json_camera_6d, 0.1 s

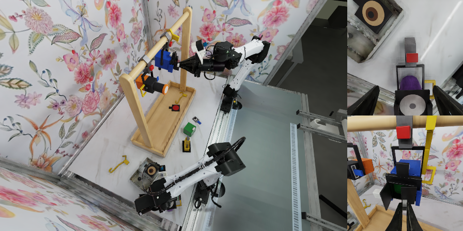R 38 -241 704, -100 -5 7, 8 -83 55, 8. L -40 366 710, -1 41 91, 99 -12 6, 90. Camera 883, -1 -56 -83
{"right": {"position": [0.038, -0.241, 0.704], "rotation": [-0.028, -0.549, -0.836, 0.079, -0.835, 0.545], "gripper": 0.008}, "left": {"position": [-0.040, 0.366, 0.710], "rotation": [-0.131, -0.904, 0.406, 0.991, -0.116, 0.062], "gripper": 0.090}}

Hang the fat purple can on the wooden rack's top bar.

{"right": {"position": [0.043, -0.232, 0.704], "rotation": [-0.026, -0.546, -0.838, -0.156, -0.825, 0.542], "gripper": 0.003}, "left": {"position": [-0.040, 0.366, 0.710], "rotation": [-0.131, -0.904, 0.406, 0.991, -0.116, 0.063], "gripper": 0.090}}
